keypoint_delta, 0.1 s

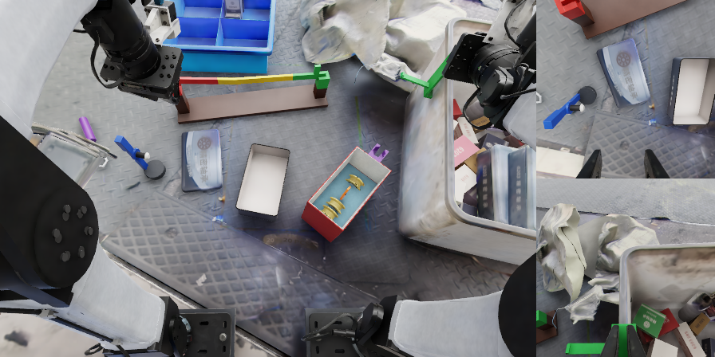R 343 366 398, 19 47 86, 97 4 -24, 8. L -175 393 318, 3 99 13, 98 0 -20, 34. Camera 659, 0 92 39, 100 0 0

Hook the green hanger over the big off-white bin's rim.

R496514501511502496496500499 L500500500496500501504500499
